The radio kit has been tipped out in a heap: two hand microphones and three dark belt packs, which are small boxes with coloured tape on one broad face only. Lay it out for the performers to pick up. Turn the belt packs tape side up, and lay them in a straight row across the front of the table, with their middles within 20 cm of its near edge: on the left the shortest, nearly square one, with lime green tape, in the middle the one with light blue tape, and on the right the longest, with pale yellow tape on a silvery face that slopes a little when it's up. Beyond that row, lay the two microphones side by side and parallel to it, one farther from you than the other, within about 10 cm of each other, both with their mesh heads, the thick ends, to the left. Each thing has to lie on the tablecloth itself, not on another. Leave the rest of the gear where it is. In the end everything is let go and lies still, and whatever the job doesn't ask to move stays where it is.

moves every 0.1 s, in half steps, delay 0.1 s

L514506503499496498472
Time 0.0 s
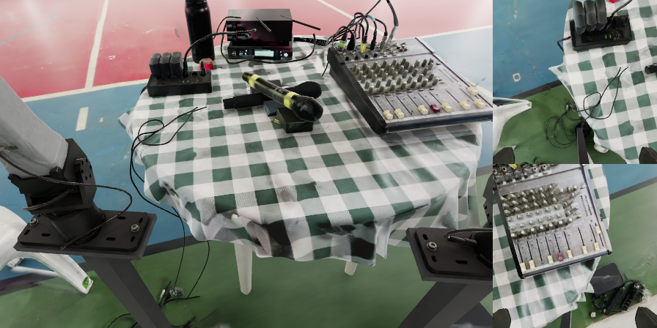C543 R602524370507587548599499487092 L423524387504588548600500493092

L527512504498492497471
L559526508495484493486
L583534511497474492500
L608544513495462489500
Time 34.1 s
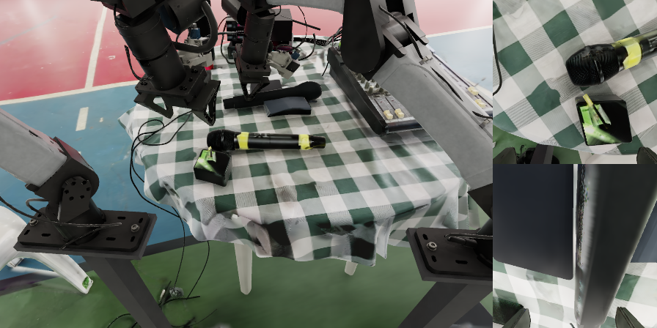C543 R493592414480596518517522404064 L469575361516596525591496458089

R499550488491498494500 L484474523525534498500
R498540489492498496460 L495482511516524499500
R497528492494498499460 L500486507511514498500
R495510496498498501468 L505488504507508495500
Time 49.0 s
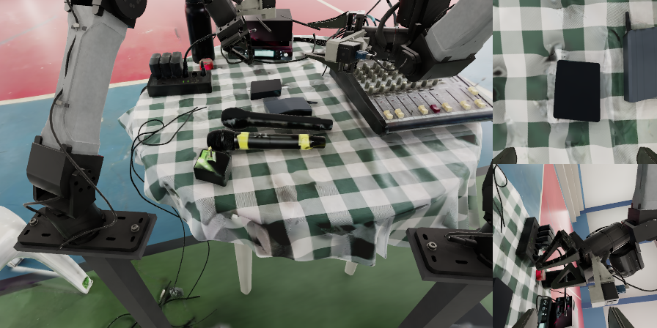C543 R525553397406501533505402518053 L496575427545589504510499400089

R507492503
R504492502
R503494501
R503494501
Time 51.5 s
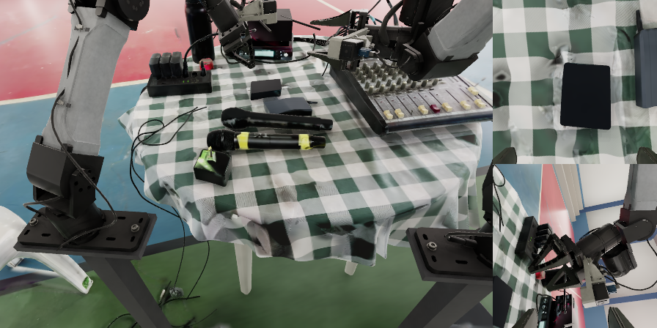C543 R526552397406501534506402519053 L498579429546588506509502400089

L518596480492508503500
L519590478492506503500
L515570480492504503500
L511556480492502503500
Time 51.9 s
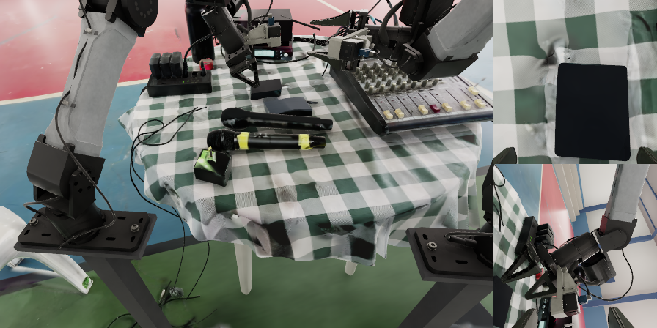C543 R526552397406501534506402519053 L500593430546589504506502400089

L509540482494502502500
L506530481494502502500
L504524481495502503500
L502520482494502502500
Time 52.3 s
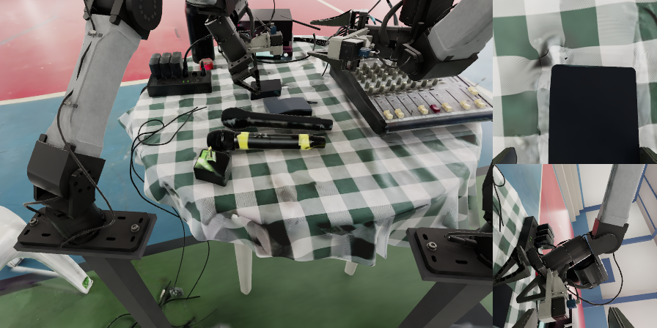C543 R526552397406501534506402519053 L501597430546589504505502400089

L502520482494502502500
L502518482494502502500
L502518482494502502500
L503514486
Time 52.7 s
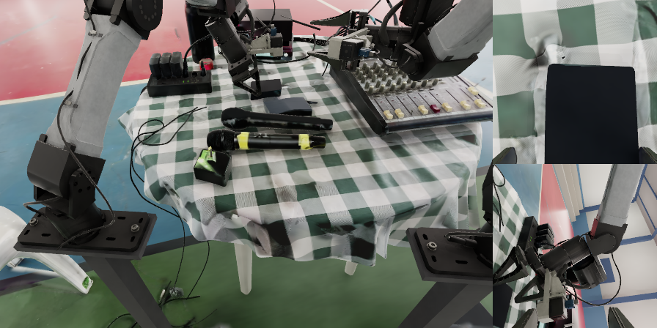C543 R526552397406501534506402519053 L501598429546589503505501400089

L502508492497500502460
L501504494498500501460
L501502497498500501468
L499502498498500501473
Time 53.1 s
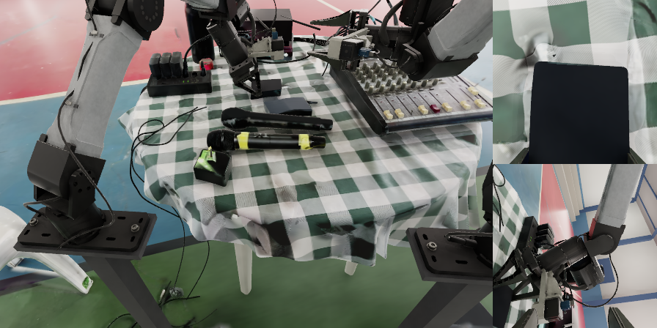C543 R526552397406501534506402519053 L502599428545589502504500400064

L499502498500500500473
L499502498498500501473
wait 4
L500492500
L501484502
L501464502
L502444506
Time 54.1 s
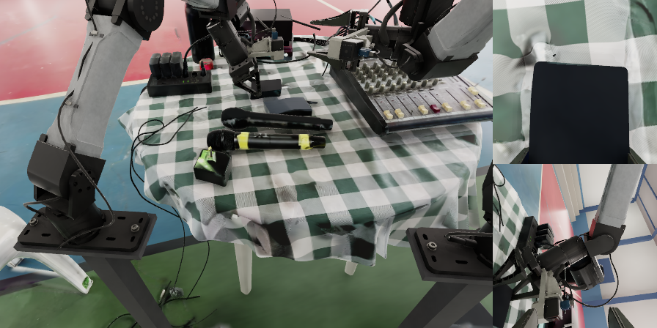C543 R526552397406501534506402519053 L501599427545589500504498400065

L505420511505498497490
L510398518507496493490
L513392513501490487490
L516392506495484482490
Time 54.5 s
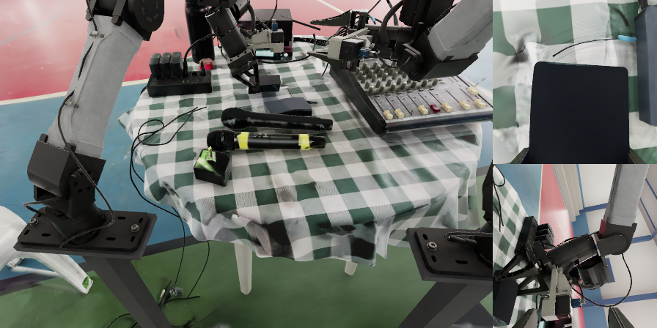C543 R526552397406501534506402519053 L501592425543590496505493400065

L519402489481474472490
L521406478469466465490
L522404468460460459490
L519398460455456458490
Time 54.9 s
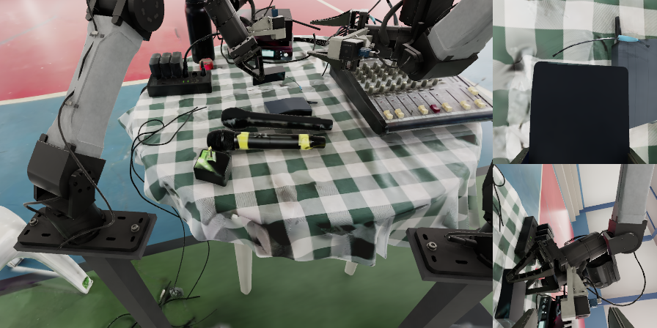C543 R526552397406501534506402519053 L504586421550586488515478404065

L515390458451454456490
L517378464454452454490
L520374465455452451490
L519374460451452453490
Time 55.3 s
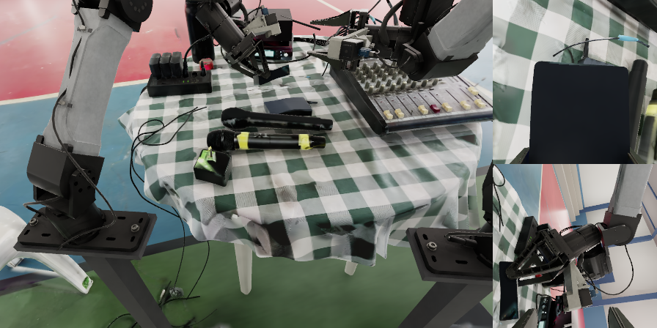C543 R526552397406501534506402519053 L505583413565573479531449420065

L518378456447454454490
L514380454444454453490
L512382453442454455490
L508384448436456456490
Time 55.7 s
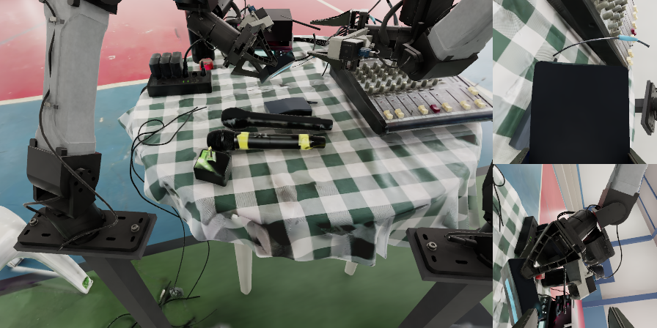C543 R526552397406501534506402519053 L509575407582554482536427442065

L506386445432458457490
L504392439426460459490
L502402436419462463490
L504410432414466467490
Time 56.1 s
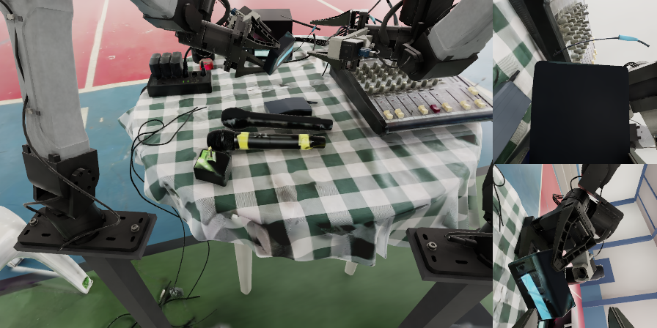C543 R526552397406501534506402519053 L511565402595530494527409468065

R498500501500500500539 L504422442419470470490
R496500501500500500539 L501432456427470475490
R492500503500500500518 L499442477444472482490
R492500503 L498444489461476485490
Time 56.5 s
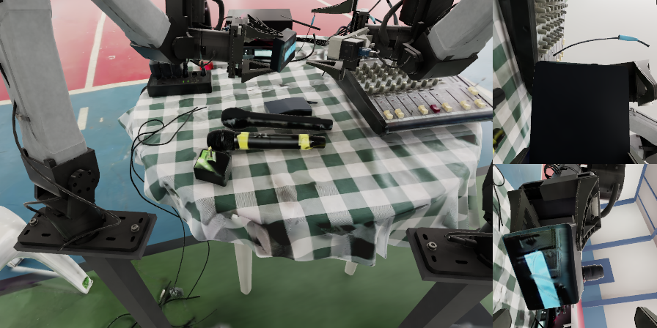C543 R526552397406501534506402518092 L513559392599515499515401505065

R494502502 L496446501482480488490
R497504502 L495446506496486491490
R497506502 L495448506504490492490
R496506501 L495446506510492490490
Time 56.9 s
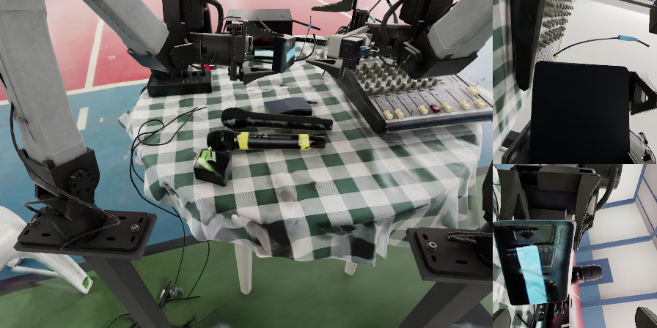C543 R526551397406500534506402518092 L513559390599513504512403523065

R496506501 L493446505513494491490
R496506501 L495446503514494493490
R496506501 L495456503513494494490
R497506502 L495472503509496496490
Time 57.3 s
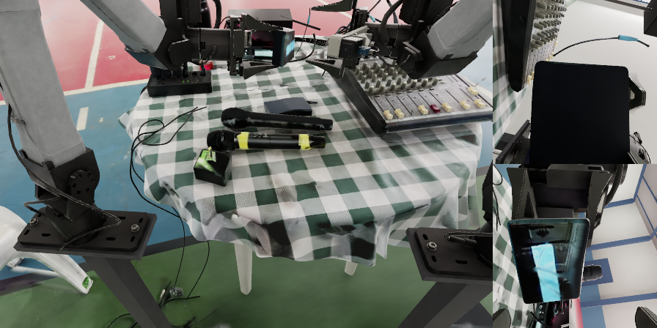C543 R526551397406500534506402518092 L513555391599511506509403521065

R498506501 L498490504
R498506501
R498506501
R500506500
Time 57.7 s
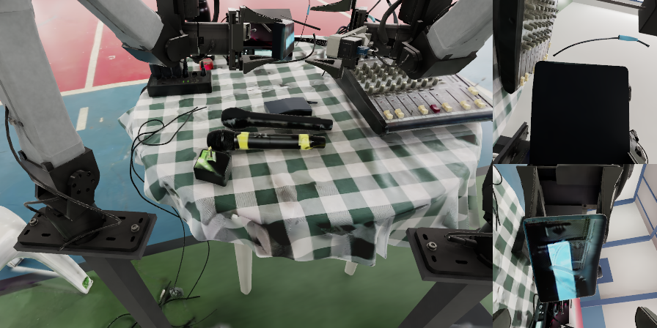C543 R526551397406500534506402518092 L513552391599510507508402519065

R500506500
R500506500
R501506502
hold
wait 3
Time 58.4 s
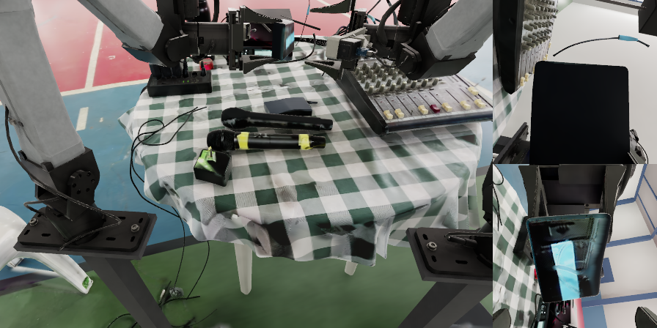C543 R526552398406501534506402518092 L513552391599510507508402519065

R492502503
R486504505
R469504511501500497500
R455504516
R450502519
R454504522
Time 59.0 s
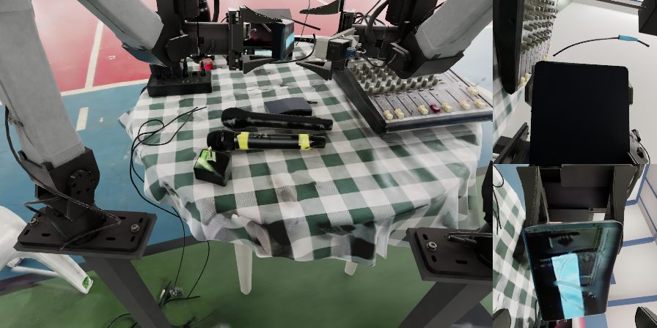C543 R520553399405502533505402518092 L513552391599510507508402518065

R469504519
R479502515
R490500510
R495500506
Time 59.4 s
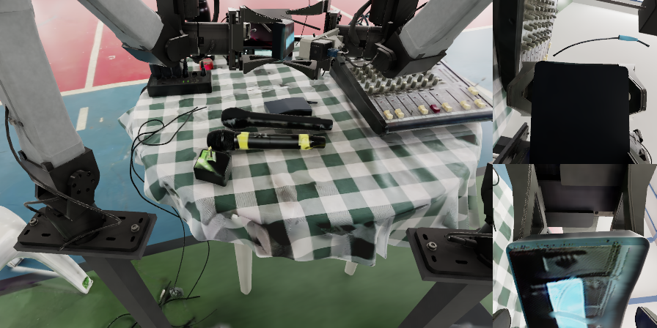C543 R515553401406502533504402518092 L513552391599510507508402518065

hold
hold
hold
hold
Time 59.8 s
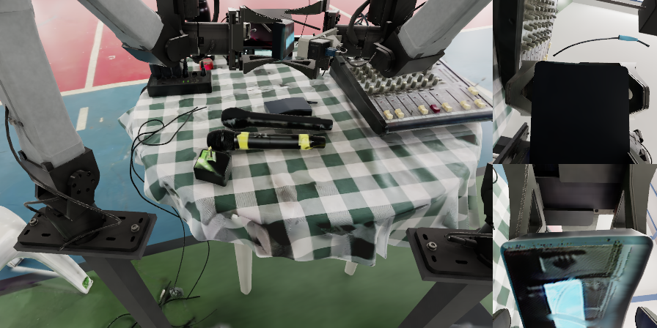C543 R514553402406502534505402518092 L513552391599510507508402518065

R500502500500500500460
R500502500500500500460
R500500500500500500467
R501502497500500500477
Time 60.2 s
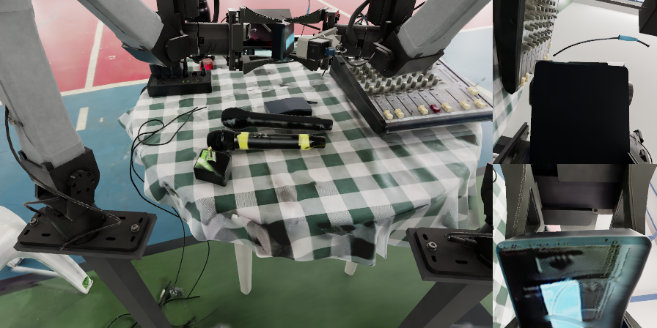C543 R514553402406502534505402518061 L513553391599510507508402519065

R501502497500500500478
R502502499500500500478
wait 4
L500498500502500499526
L500498500502500499526
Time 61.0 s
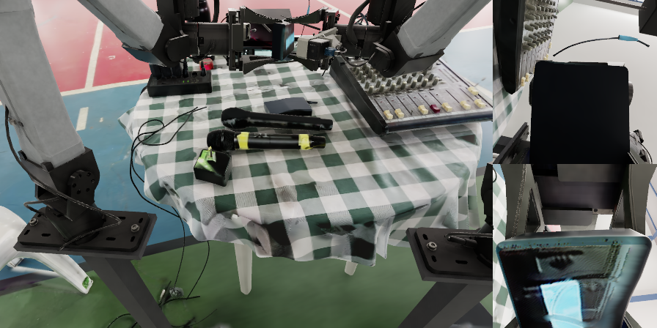C543 R514553402406502534505402518061 L513552391599510507508402518067

L500500500500500500519
L500506500
R501496497 L500506500
R501496497 L500506500
R503496498 L489504498
R507494495 L479504497
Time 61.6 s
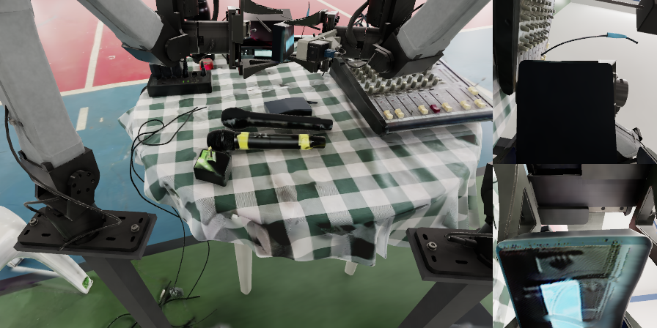C543 R514554402406502534504402519061 L513552391599509507507402517089

R513494494 L455500494
R519494492500500500490 L431504491
R520500479494504495490 L421504486508506504500
R522498473488508489490 L425506479515512507500
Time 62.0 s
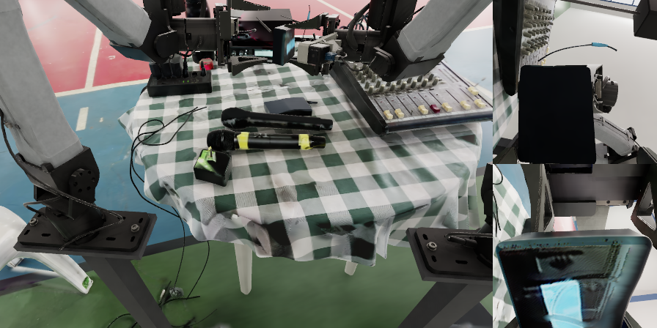C543 R515557401406504534503402521061 L505550393599509511507402517089

R517496462482518481490 L447510476531520513500
R512496458479526476490 L464510479542524515500
R504504453474532469490 L482498488561526514500
R497512449471536464490 L489480498577528513500
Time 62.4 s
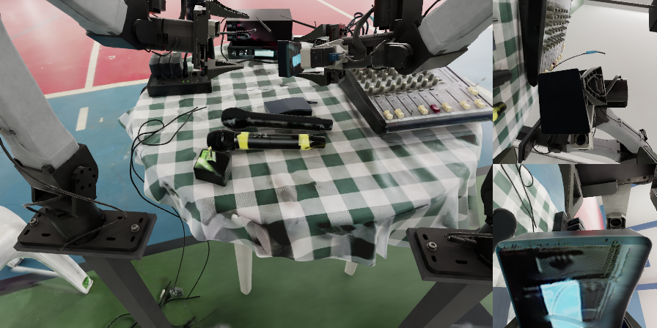C543 R518562393411524539493409541061 L496553391598518506518402511089

R498518451470540463490 L493478500577526513500
R502520457467544462490 L492480503574524510500
R506524459462548463490 L493484505562520506500
R504514466464548464490 L496488505548516503500
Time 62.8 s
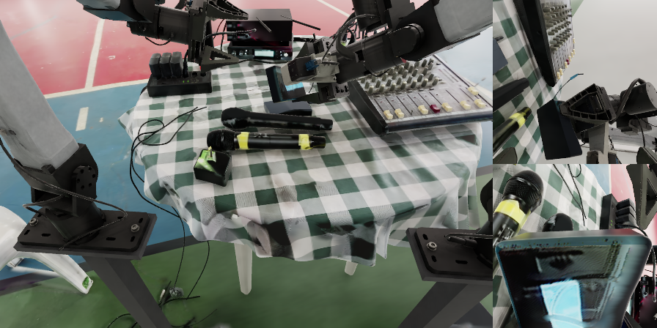C543 R516572379428556540479427564061 L495551391596526501526405481089

R496496473467550467490 L498494504532510500500
R495490475467552469490 L498498504519506499500
R491496472465552470490 L497502502507502500500
R490512468463554470490
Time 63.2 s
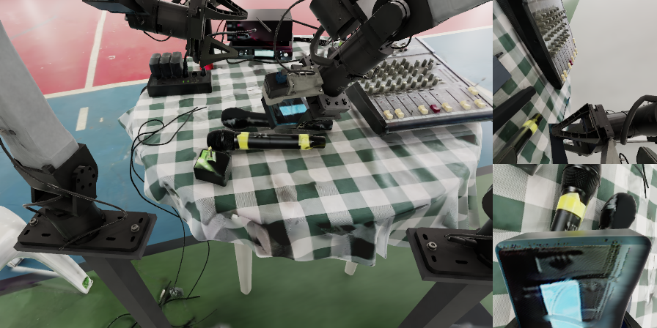C543 R517578368454582534476452584061 L495550391596527501526410464089

R488520462461552468490
R486520459461552468490
R482520459461550471490
R480524460462550473490
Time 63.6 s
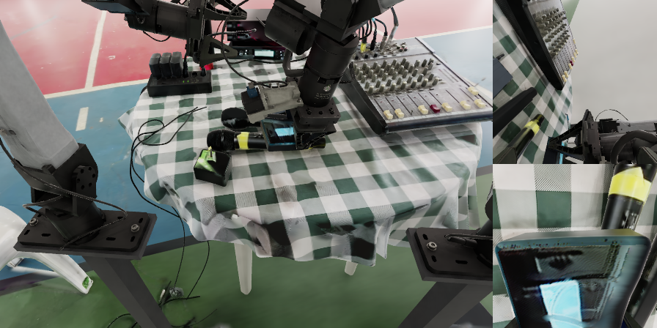C543 R518585357483597517487481597061 L494550391596528501526411463089

R479532466469544480490
R478540471475536485490
R482542481484526491490
R485542486488516496490
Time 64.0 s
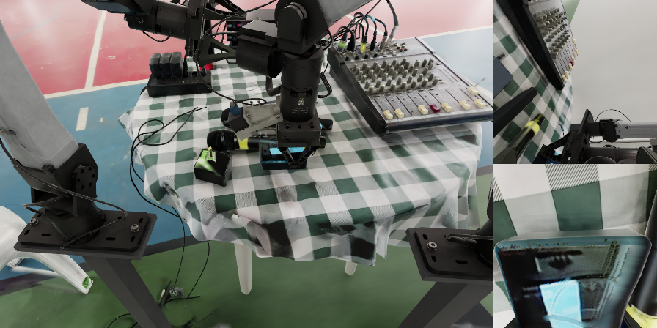C543 R517592352501600503504497600061 L494550391596528501526411463089

R488532489493510500490
R489528491495506503490
R495522486494504502490
R500520486493502500490
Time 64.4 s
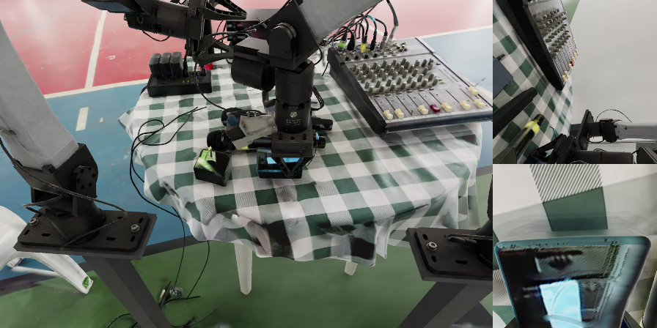C543 R515597352502600502509498600061 L494550392596528501526411463089

R498514487493502500490
R497510488493502500490
R497506488493502500490
R497506488493502500490
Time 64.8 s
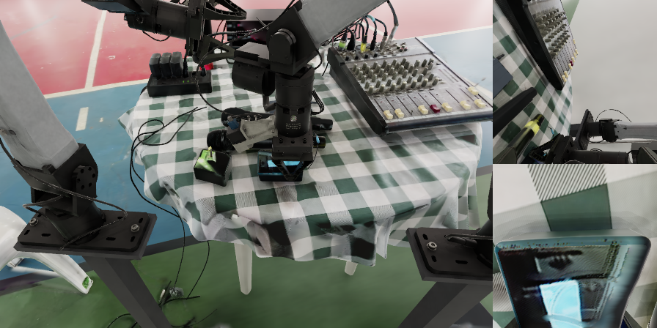C543 R516599352502600502510498599061 L494550391596527501526411463089

R497504488494502502526
R497504488494500502526
R498504489494500502518
R500504493
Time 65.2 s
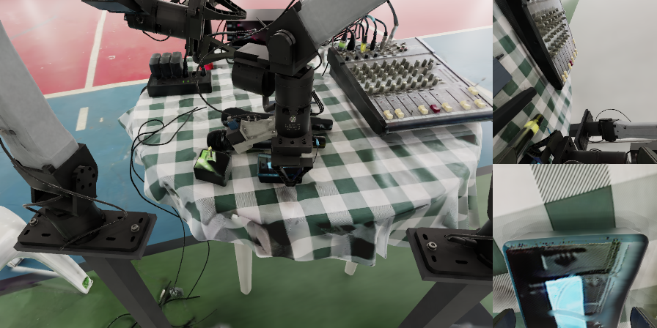C543 R515599351501600501510499599085 L494550391596527501526411463089

R501504494
R502504496
R503504498
hold
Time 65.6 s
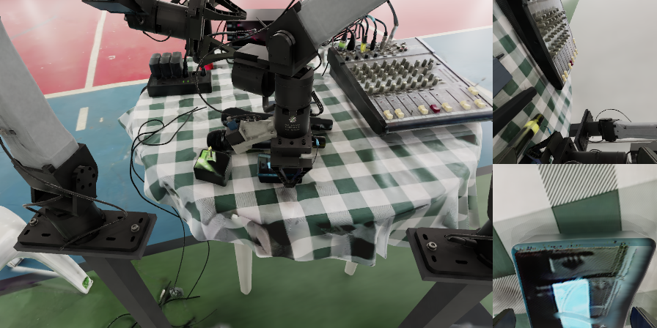C543 R515599350501600499510501599085 L494550391596527501526411463089

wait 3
R501492502
R499484503
R499464503
R495444506
R486420522506500508500
R482402534509500513500
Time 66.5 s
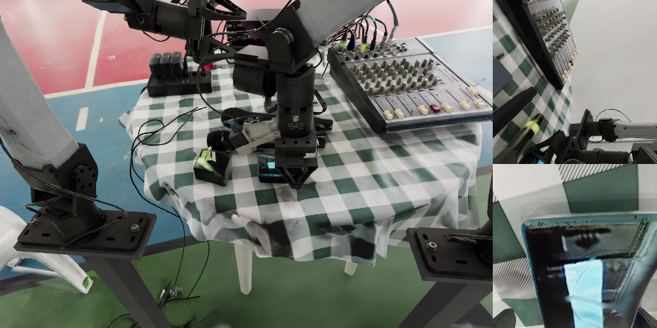C543 R518597348506600495510504599085 L494550391596527501526411463089

R490398560510498522492
R499398583510494529492
R518408616509492535500
R528416633508486540500
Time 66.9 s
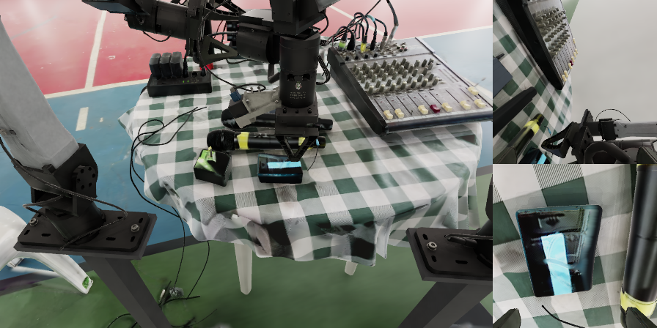C543 R518587357499600496512504599078 L494550391596527501526411463089

R533422644509480545500
R533426644509476545500
R531436641506474544500
R530448637505472543500
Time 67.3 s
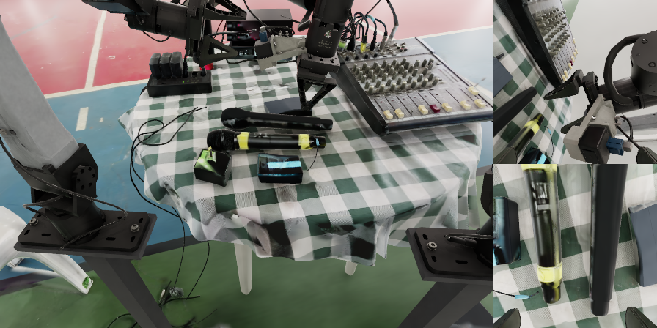C543 R525576381479598500510503599078 L494550391596527501526411463089

R522462621505474540500
R513470605508476536500
R501484569508480529500
R497494548507484522500
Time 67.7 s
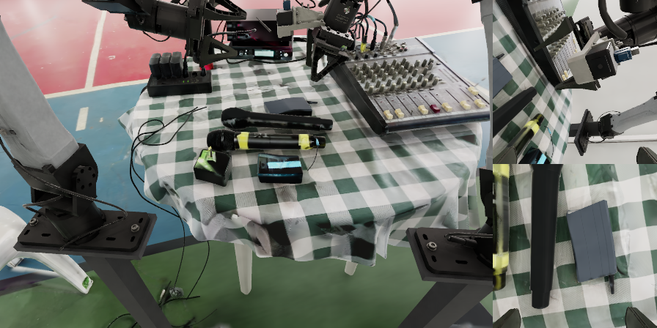C543 R530574400463593497502504600078 L494550391596527501526411463089

R494496526506488515500
R494496516505492511500
R498492511506496508500
R501488512506498505500
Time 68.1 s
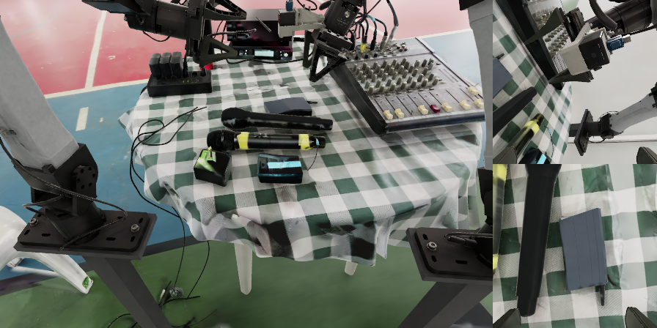C543 R529576403458591495497505600078 L494550391596527501526411463089

R502490511503498505500
R504490509503498505500
R504490509503498505500
R504490509
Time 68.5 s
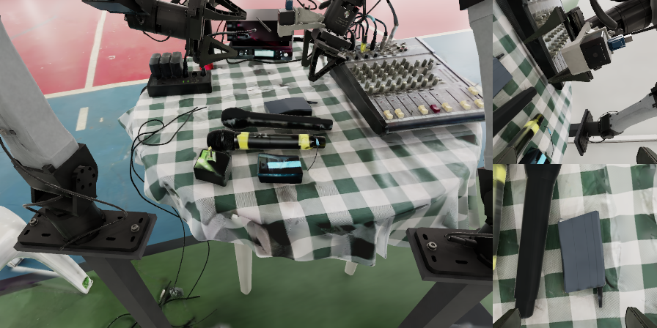C543 R529575403457590495496504600078 L494550391596527501526411463089

R504490509
R503492508
R501494504
R499496503
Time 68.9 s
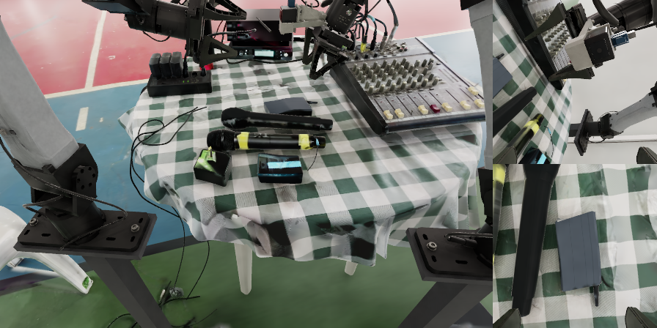C543 R529575404456590496496503600078 L494550391596527501526411463089

hold
hold
hold
hold
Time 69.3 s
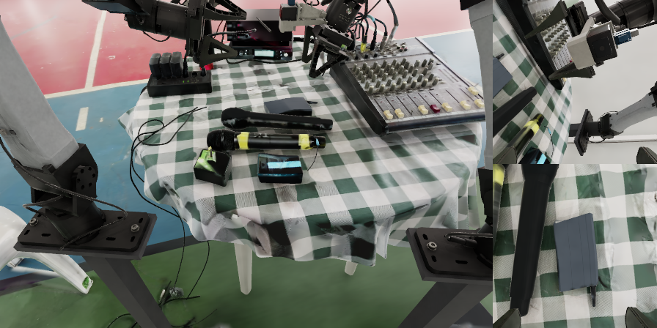C543 R529574405455589496496502600078 L494550391596527501526411463089

R500510500
R497520499
R495542496
R493562493
R488582486495500496500
R484594484493500497500
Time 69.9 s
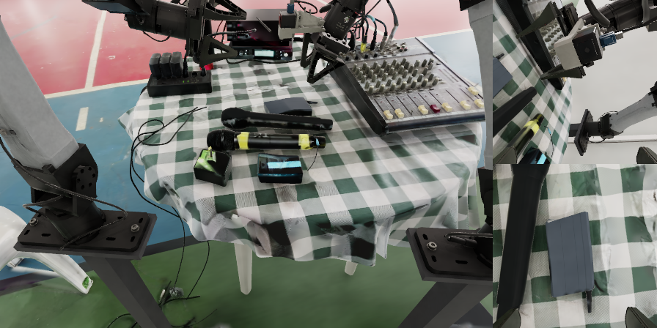C543 R529579407454589499496499600078 L494550391596527501526411463089

R485594481492502496500
R481588476491502497500
R480568477492502496500
R484554480493502497500
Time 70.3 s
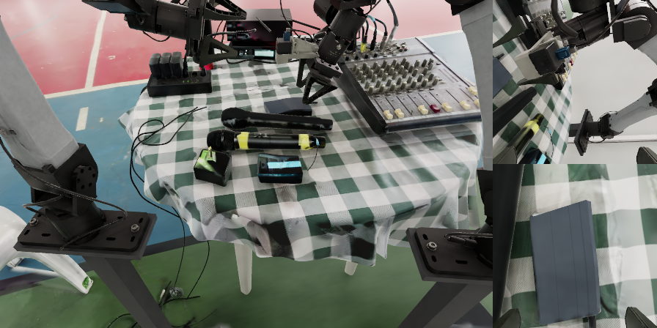C543 R527592407454589499496500600078 L494550391596527501526411463089

R489538483495502496500
R493530483495500496500
R493524483495500496500
R493520483
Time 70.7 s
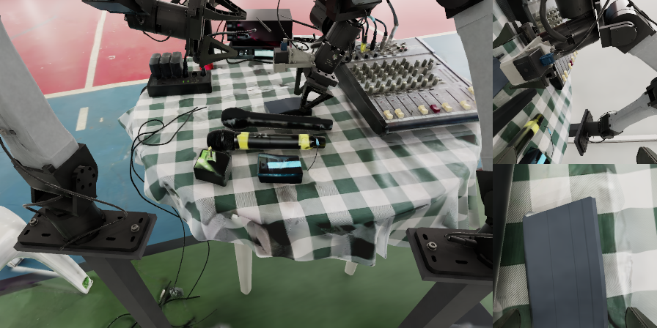C543 R526596406454589498496500600078 L494550391596527501526411463089

R493518483
R493518483
R493516483
R495514486
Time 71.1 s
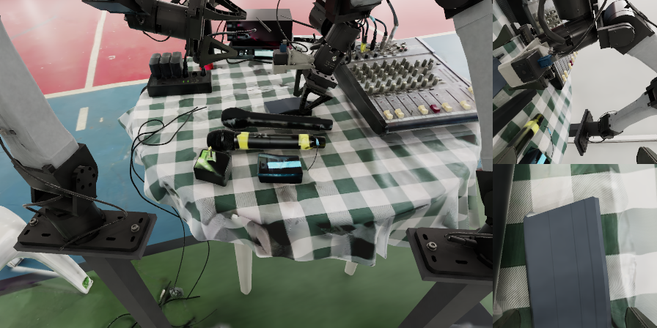C543 R526597406455589497496501600078 L494550391596527501526411463089

R500508493498502497460
R503504498501502497460
R503502501501502497471
R504504499501500497474
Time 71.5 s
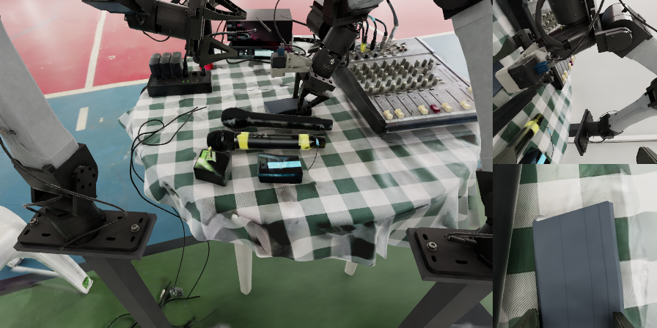C543 R525598404455589496496502600053 L494550391596527501526411463089

R504504499501500497475
R504504499501500497475
R504504499
R504504499
R504504499
R506504501
R506504501
R504504499
R504504499
R506504501
R504496499
R506488501
R506466501
R504444502
R502418506506500498477
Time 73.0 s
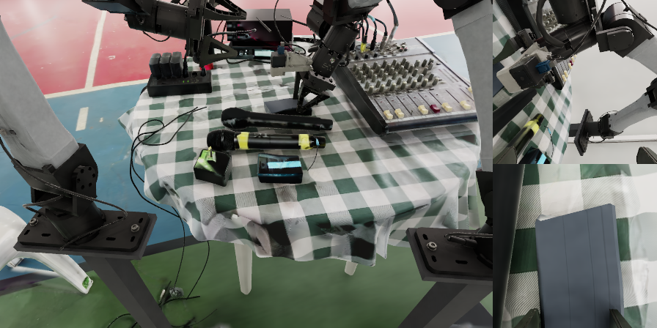C543 R525597403455589494496504600049 L494550391596527501526411463089

R499394516514498503479
R489378522528492512479
R486370522538488517479
R484374516551478526490
